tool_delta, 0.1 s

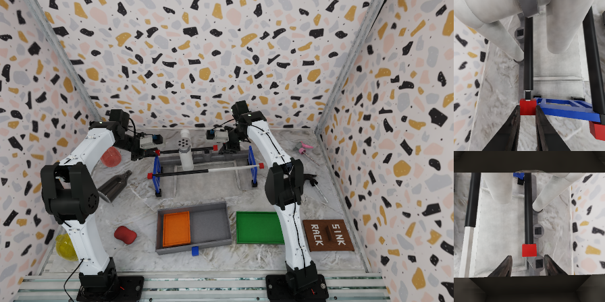R -19 711 618, -59 79 16, -12 -28 95, 52. L -285 711 587, 53 79 31, 12 29 -95, 22. Camera 873, 1 77 64, 100 -1 0

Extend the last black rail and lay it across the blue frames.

R502503511499500499501 L500500500500500500479
